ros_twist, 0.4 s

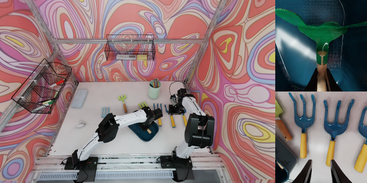R 313 -320 101, 14 17 -98, 7 -99 -16, 37. L 233 -119 35, 13 2 -99, 61 -79 6, 17. Camera -126 -54 899, 64 -1 -77, -1 -100 0

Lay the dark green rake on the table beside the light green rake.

right_twist: {linear: {x: -0.013, y: 0.076, z: 0.023}, angular: {x: 0.06, y: -0.08, z: 0.34}}
right_gripper: {position: 0.037}
left_twist: {linear: {x: 0.002, y: 0.021, z: 0.119}, angular: {x: -0.03, y: 0.00, z: -0.04}}
left_gripper: {position: 0.002}
